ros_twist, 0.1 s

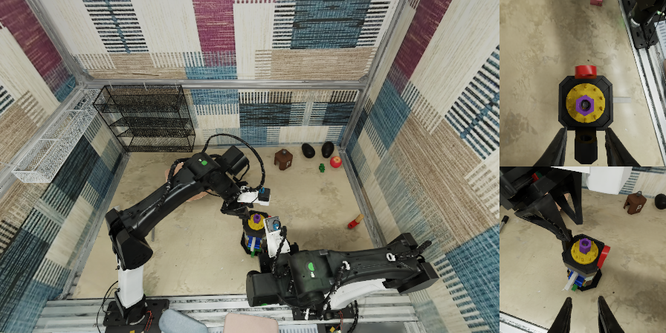R 121 -126 260, 80 22 -56, 26 -97 -2, 25. L 236 -70 232, -11 -49 -86, -97 25 -2, 36. Camera -132 -73 893, 64 -1 -77, -3 -100 -1

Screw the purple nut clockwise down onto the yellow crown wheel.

right_twist: {linear: {x: 0.000, y: 0.000, z: 0.000}, angular: {x: 0.00, y: 0.00, z: 0.00}}
right_gripper: {position: 0.026}
left_twist: {linear: {x: 0.000, y: 0.000, z: 0.000}, angular: {x: 0.00, y: 0.00, z: 0.00}}
left_gripper: {position: 0.036}
